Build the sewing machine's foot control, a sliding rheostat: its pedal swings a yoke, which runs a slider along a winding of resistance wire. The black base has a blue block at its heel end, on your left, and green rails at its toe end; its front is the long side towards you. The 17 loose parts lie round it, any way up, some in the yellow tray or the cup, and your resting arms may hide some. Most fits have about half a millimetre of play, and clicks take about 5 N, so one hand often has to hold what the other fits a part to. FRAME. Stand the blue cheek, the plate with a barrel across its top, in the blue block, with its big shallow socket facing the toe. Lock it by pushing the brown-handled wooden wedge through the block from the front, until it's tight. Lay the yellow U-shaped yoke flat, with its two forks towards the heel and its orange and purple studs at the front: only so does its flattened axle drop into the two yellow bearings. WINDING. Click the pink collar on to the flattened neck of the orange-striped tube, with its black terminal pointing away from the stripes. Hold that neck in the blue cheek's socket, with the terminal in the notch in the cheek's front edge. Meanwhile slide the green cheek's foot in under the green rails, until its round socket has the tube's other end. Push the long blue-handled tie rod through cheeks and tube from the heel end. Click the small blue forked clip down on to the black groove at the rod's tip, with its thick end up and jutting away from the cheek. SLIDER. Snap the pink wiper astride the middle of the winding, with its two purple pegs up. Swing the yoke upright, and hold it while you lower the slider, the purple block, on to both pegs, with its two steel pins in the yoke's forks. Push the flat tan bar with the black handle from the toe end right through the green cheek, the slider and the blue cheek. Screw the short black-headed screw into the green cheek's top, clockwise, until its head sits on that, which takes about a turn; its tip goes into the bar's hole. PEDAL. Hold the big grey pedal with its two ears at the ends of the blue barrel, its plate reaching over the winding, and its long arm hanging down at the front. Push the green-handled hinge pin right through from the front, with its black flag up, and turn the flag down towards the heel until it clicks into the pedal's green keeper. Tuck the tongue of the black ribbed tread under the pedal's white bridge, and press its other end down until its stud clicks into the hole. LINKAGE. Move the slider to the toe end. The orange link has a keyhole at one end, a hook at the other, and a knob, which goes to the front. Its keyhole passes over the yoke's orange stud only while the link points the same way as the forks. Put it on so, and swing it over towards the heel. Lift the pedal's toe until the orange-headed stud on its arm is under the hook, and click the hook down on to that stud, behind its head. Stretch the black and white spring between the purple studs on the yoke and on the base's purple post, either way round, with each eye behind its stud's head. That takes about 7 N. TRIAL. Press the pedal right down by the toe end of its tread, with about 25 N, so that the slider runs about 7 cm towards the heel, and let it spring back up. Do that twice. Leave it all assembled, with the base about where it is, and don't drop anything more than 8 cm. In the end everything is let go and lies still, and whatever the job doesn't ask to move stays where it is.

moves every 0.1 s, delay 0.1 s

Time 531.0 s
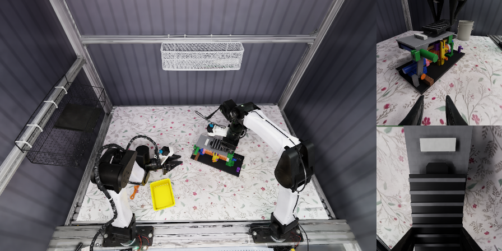C551 R546684362491600502540502592058 L493698352595516526527500404029

R498500501499500494490
R502498498499500496490
R502499498499500497490
R499499501500500499490
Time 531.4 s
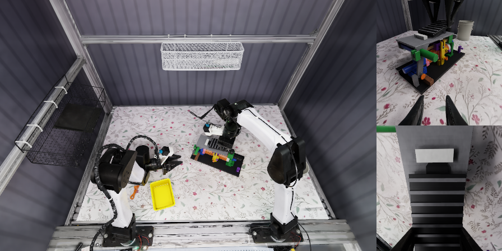C551 R544684364496600501540501592058 L493698352595516526527500404029

R496499503
R495499503
R494500505502500502490
R493501506503500505490
R493502506503500505490
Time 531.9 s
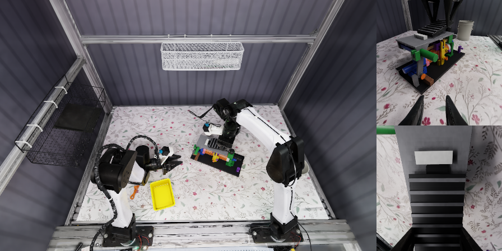C551 R544684364496600500540501592058 L493698352595516526527500404029

R492503505504500507490
R490504506505499509490
R489505506505499509490
R489505506504499508490
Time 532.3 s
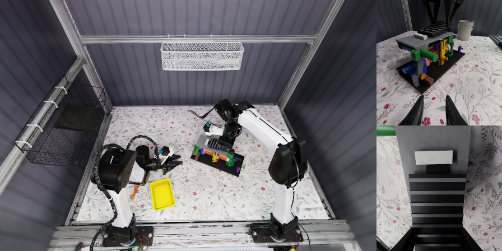C551 R544685364492600502541502591058 L493698352595516526527500404029

R489503506504499507490
R489503506504499506490
R489502506503498505490
R490502506503498504490
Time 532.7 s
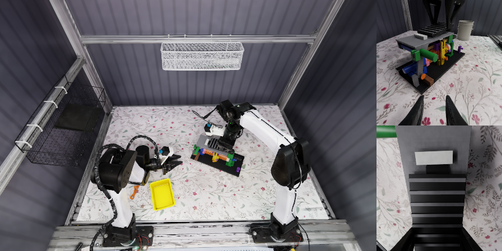C551 R544686364490599503541502591058 L493698352595516526527500404029

R490501506503498504490
R490501506503498504490
R491501506503499504490
R492501506503499503490
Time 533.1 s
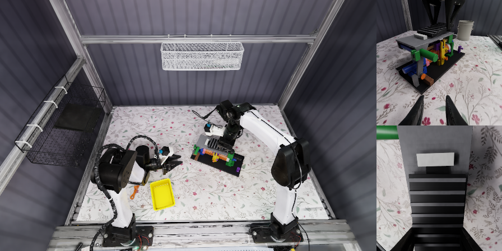C551 R543686364489599503541502591058 L493698352595516526527500404029

R493501506503499503490
R498499504
R499499503
R499499502
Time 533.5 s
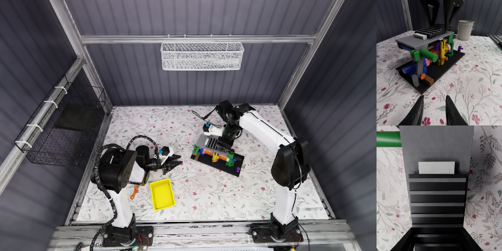C551 R542686365486599504540502592058 L493698352595516526527500404029

R499499502
R499499502
R499499502
R499499502
R499499502
R499499502
R499499502
R499499502
R499501502501500502490
R498502503502500504490
R500506501502500506490
R501509500502500507490
R503515496499500504490
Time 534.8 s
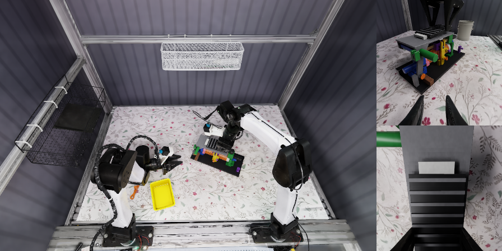C551 R542687364484599505539502592058 L493698352595516526527500404029

R506520492496501501490
R508527488492501497490
R511533484489501494490
R511532484488501493490
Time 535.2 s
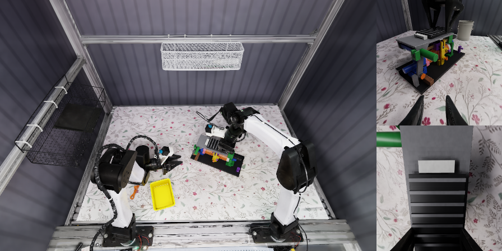C551 R542688364479598507539502592058 L493698352595516526527500404029

R511532484488501492490
R511531484488501492490
R507523489492501495490
R503516494496501498490
R501509497498501500490
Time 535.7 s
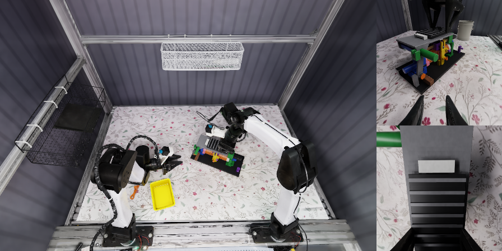C551 R542688364479597507539502592058 L493698352595516526527500404029

R499502500501501502490
R499502500
R499502500
R499502500
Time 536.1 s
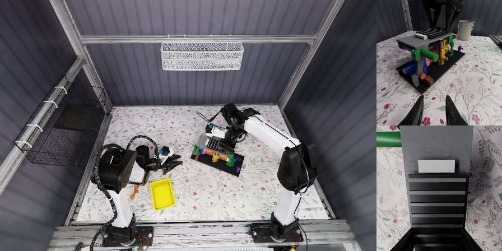C551 R542688364478597508539501592058 L493698352595516526527500404029

R499502499
R499502500
R499502500
R499502500
R499502500
R499502500
R499502500
R499502499
R499502499
R499502500
R502506497498500501490
R504510495496499500490
R508518491493500498490
R512525486490500495490
R514532482488500492490
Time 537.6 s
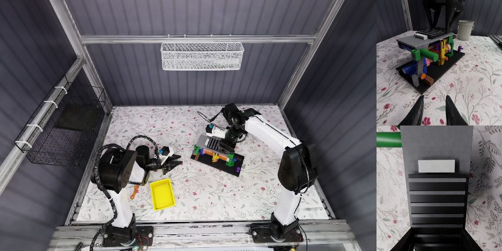C551 R543689364477597508539502592058 L493698352595516526527500404029

R516539479486500490490
R516538479486500490490
R516537479486501490490
R511528485490501493490
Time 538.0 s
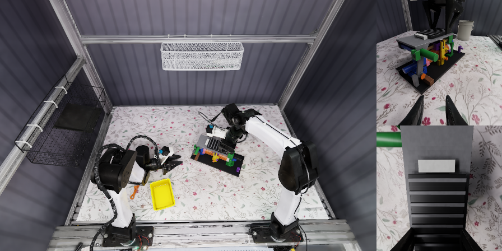C551 R543689364476597508539502592058 L493698352595516526527500404029

R506519491494500497490
R503511495497500499490
R501503498500500501490
R501503498
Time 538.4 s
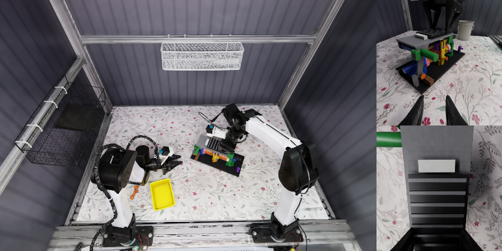C551 R543689364476597508539502592058 L493698352595516526527500404029

R501504498
R501504498
R501504498
R501504498
R501504498
R501504498
R501504498
R501504498
R501504498
R501504498
R501504498
R501504498
R501504498499500500518 L504499502495494504500
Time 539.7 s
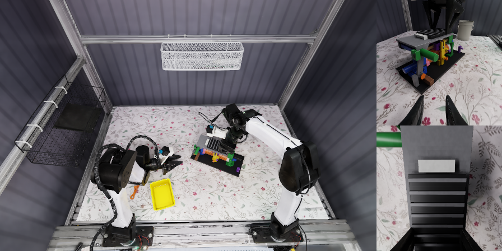C551 R543689364475597509539502592058 L493698352595516526527500404029

R501504498499500500518 L508498504490488507500
R505492494497500501517 L510496504487484509500
R512479482492499499500 L508498504486483509500
R517469479492498504500 L511496504485479510500
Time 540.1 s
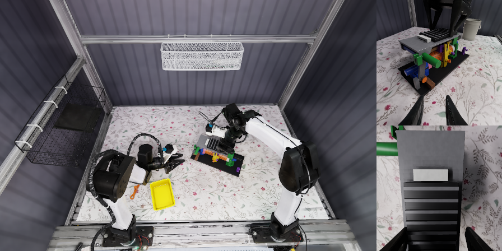C551 R541689366473596511538500592075 L496695353592522533534498406029

R519461480494497510500 L515491502485476511500
R525464479497497516500 L520479502490475510500
R526465477499497519500 L519472507494473509500
R519474475499496516500 L510480512495476507500
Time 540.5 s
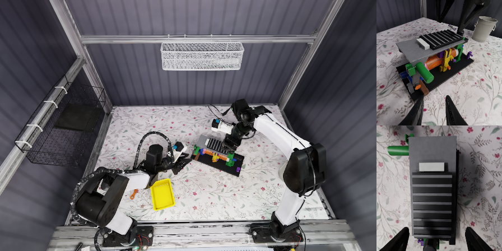C551 R546681365462592510539506592075 L504689351583533545549493413029

R517479475500495517500 L511484512496474505500
R518481476502496519500 L515485511498472504500
R514484477501496515500 L511485509500477502500
R517479479504497516500 L516486509502476499493
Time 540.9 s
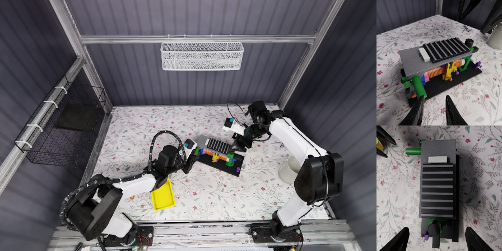C551 R553678362447584512537510592075 L512685351571540558565494424029

R517477479507497518500 L517494510503473498493
R518480475507497519500 L523507506502472498495
R519479477508498518500 L526514503503474498500
R512479480509497516500 L517511508504474496500
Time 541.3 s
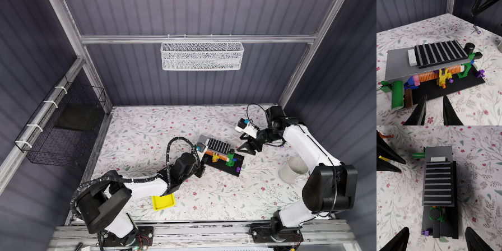C551 R561673359433571521537509592075 L523690348556544570579498438022

R509481480508497515500 L517507508504479496500
R508483480507498513500 L518502506504483495500
R507484482506498511500 L519500503504488495500
R505486483505498509500 L517501502503490496500
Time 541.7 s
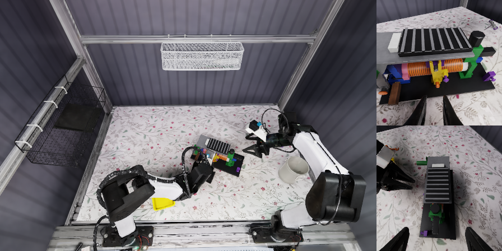C551 R565671357425561527537505593075 L528697348546544577586500449022

R503487484504498508500 L514501501503492497500
R501490484501498506500 L510498503503493497500
R503491484501500506500 L506495503503495497500
R505492483500501506500 L503493504503496496500
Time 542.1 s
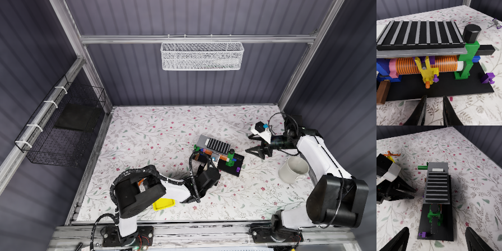C551 R567669356422554530536501593075 L532700347542544579588501453022

R507493483500502505500 L503492504502496496500
R506493484500501505500 L504492503502497496500
R505493484500501505500 L504493503502497497500
R506494483499501505500 L504494502502498497500
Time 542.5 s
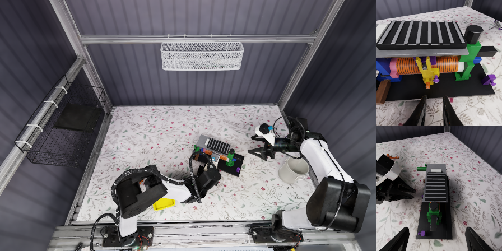C551 R570669355421550534539499592075 L532700347541544580589500454022

R504494484499501505500 L504494502502498498500
R501493485498500504500 L503493502502498497500
R498494485497500503500 L503493502502498497500
R497494486497500503500 L503494502502498498500
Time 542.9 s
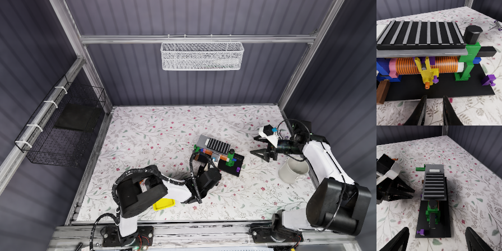C551 R572668354420548537540497591075 L533700347541543580589500455022

R497495486496500503500 L502495502
R497495487496500502500 L501497502
R498497489495500502500
R498499490495500502500
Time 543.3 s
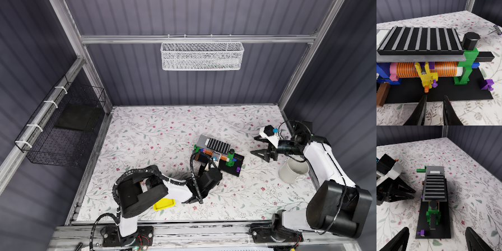C551 R572667353420547537540496591075 L534699348540541582590499456022

R499500493496500502500
R499500495
R499500498
hold
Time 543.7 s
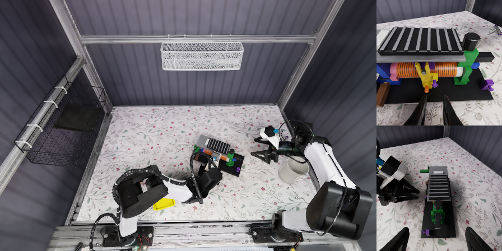C551 R571667351419547536540500591075 L534699348540541582590499456022

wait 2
L502502505
L505504509
L505504509
L504504509
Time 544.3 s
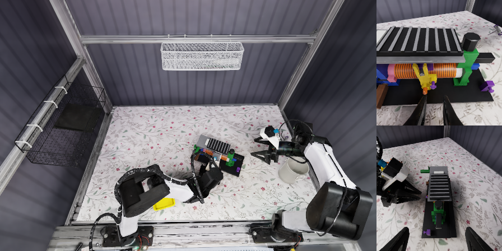C551 R571667351419547535540501591075 L535699349540541582590499457022

L504503508
L505503508
L506504507
L505504507
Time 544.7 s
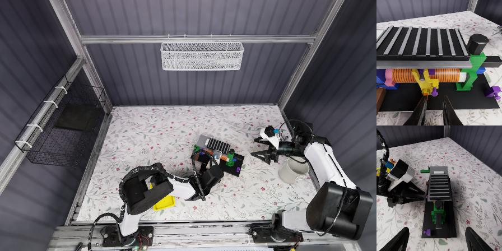C551 R571667351419547535540501591075 L535701351539541582591499458022

L505504507
L504503505
L503502503
L503501501
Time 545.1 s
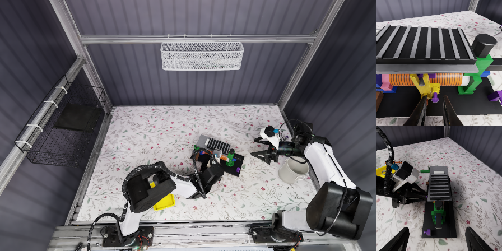C551 R571667351419547535540501591075 L536702353539541582591499458022

L503500500
L502500500
L502500500
hold
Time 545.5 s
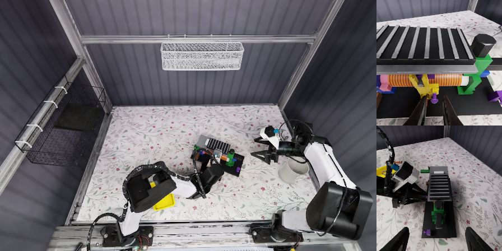C551 R571667351419547535540501591075 L536702353540541582590499457022

hold
hold
hold
hold
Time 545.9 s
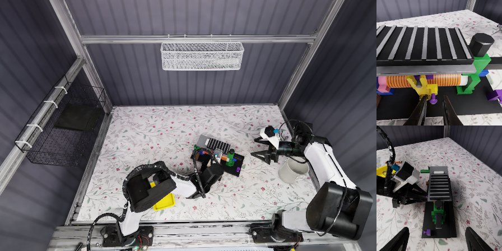C551 R571667351419547535540501591075 L537702353541541581590499456022

hold
L500500501500499500478
L500500501500499500478
L500500500500500499492
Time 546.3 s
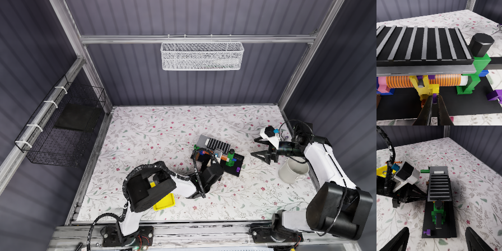C551 R571667351419547535540501591075 L537702353541541581590499456009

L500500500500500500492
L500500500500500500492
L503502495499502500492
L508504491499504501492
L508506490501504507492
L507508491504503514492
L508509491506503519492
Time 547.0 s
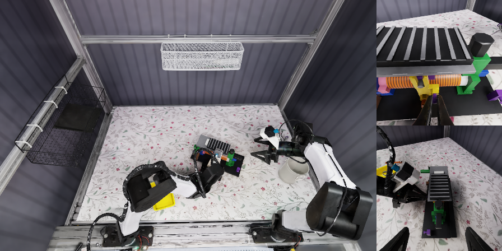C551 R571667351419547535540501591075 L537702353540541582590501456009

L508510491507502522492
L507511491507503523492
L506512491507503523492
L506513492507503523492
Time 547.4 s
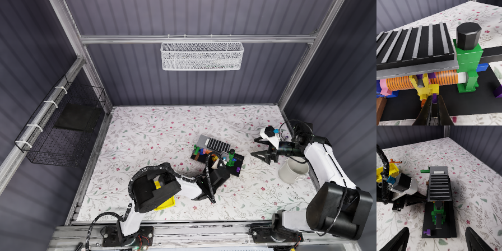C551 R571667351419547535540501591075 L539703353532541585588521457009

L505514492507502524492
L505514492507502524492
L504515493507502524492
L504515493507502523492
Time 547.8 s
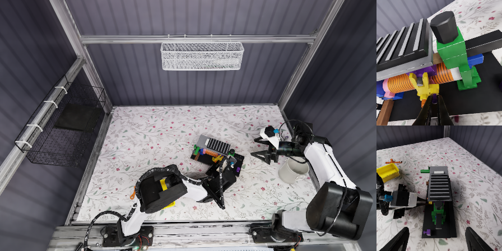C551 R571667351419547535540501591075 L541704352524539589582542460009

L504516493506502522492
L503514494504502516492
L500506497502501508492
L497500501500499501492
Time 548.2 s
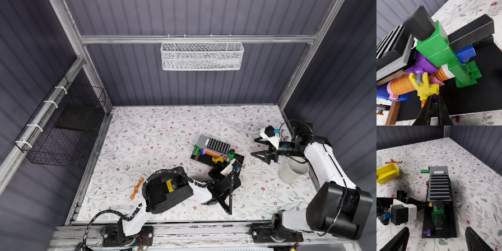C551 R571667351419547535540501591075 L542706351518535592574556464009

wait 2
L500501498
L500501498
L500501498
hold
L498502499499500501514
L497502500499499502514
L492501486498499504511
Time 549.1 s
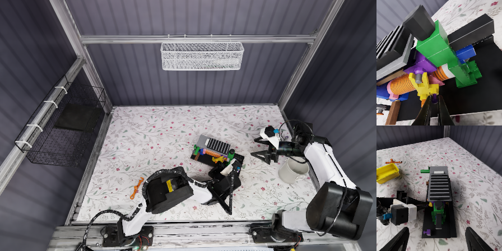C551 R571667351419547535540501591075 L541706351518536592574557464016

L488498473497500505500
R492508510502501499513 L476496472495500508500
R484515520503502499513 L463493475493499511500
R479520528505503499507 L454493485492498512500
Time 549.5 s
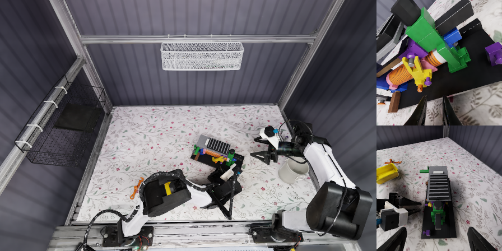C551 R570669351419546535541501591084 L539707345518541590569560459021

R478521530506503498500 L449496488489498514500
R479523531506504498500 L445501489487498515500
R479523528505504498500 L446503489486499515500
R478525522503502498500 L447504488486499514500
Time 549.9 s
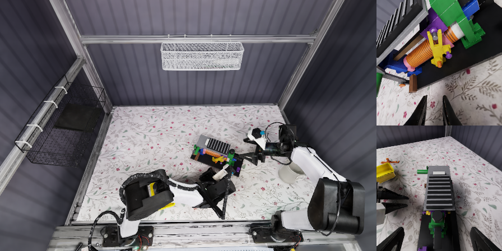C551 R561677356418545534539502592087 L527703341512550586562564454021

R478526517502501497500 L448505487485499514500
R477529513500500497500 L448505487484499514500
R485520511 L459506489488499511500
R494509512503502498500 L457506488487499511500
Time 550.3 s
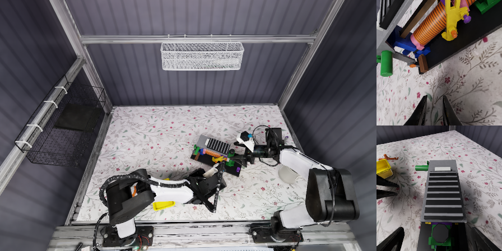C551 R553687357417547530536505593087 L514702340505561579555564447021

R501499512505503498500 L453506486485500511500
R502497510505503498500 L450504486484500511500
R502499508503502498500 L447501485483500511512
R502500507503502498500 L447502483481500512512
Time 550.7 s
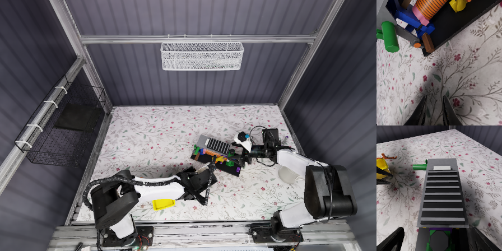C551 R552689359417547531537504593087 L503701338499571571552561440024

R501500505502502498500 L449505482481501512507
R501500504 L447506481480501511500
R500500502 L447506479479501510500
L450506480480501509500
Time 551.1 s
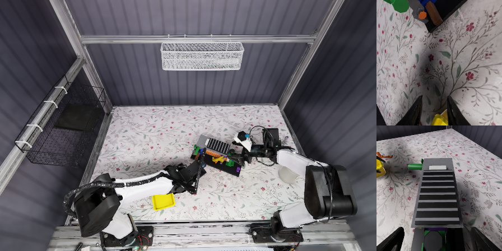C551 R552689360419548533539502592087 L490699336493580559549554432033

L451505479479502509500
L450505477477503508500
L456505479480503506500
L457504478479504505500
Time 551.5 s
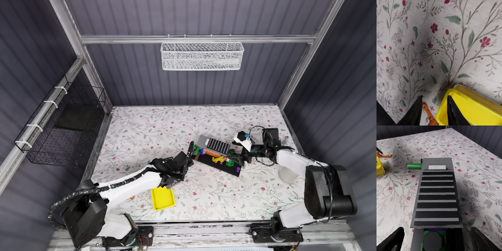C551 R552689361419548533539502592087 L475699334488589544548544424033

L457505478477505505500
L464505480480505504500
L465505479480506504500
L465503480479507503500
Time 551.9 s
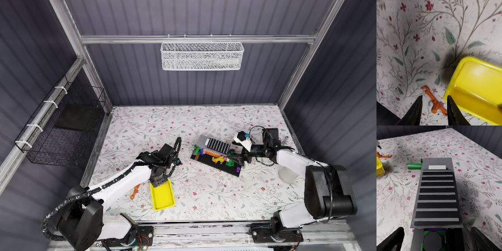C551 R552689361419548533539502592087 L462700331484595527547531418033

L473501483483506501500
L473501483483506502500
L476504482482508502500
L475505482482507502500
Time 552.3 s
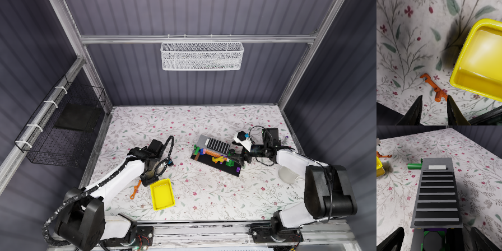C551 R552689361419548533539502592087 L453700329482597514545521413033

L481504484485505502500
L486503485487504501500
L488502487489503500500
L487502488490501500500
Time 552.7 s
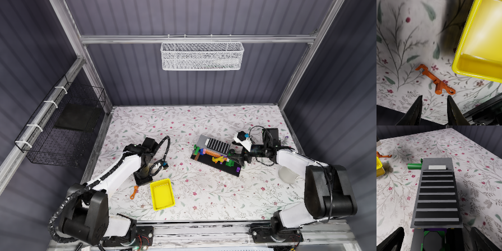C551 R552689361419548533539502592087 L447702327481598503542511410033

L488502488491500501500
L490502489491500500500
L490502489491500500500
L490501489491499500500
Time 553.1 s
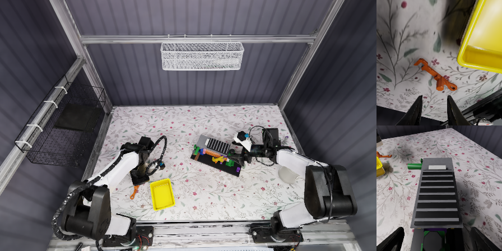C551 R552689361419548533539502592087 L443703327480598498542507410033

L492501489492500500500
L495500489493500500500
L497500489494500500500
L498499489494500500500
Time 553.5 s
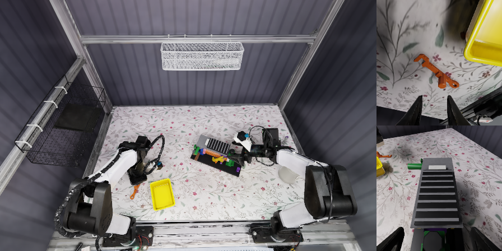C551 R552689361419548533539502592087 L441703327479598495543504410033

L499499489495500500500
L499499489495500500500
L499500489495500500500
L499500490495500500500
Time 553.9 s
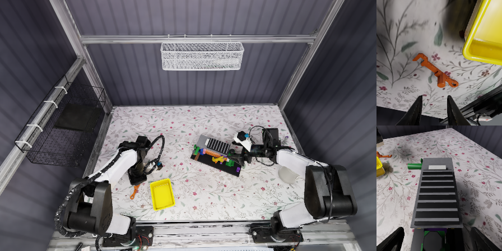C551 R552689360419548533539502592087 L440703326479598494543503410033

L500500493497500500500
L500500496
hold
hold
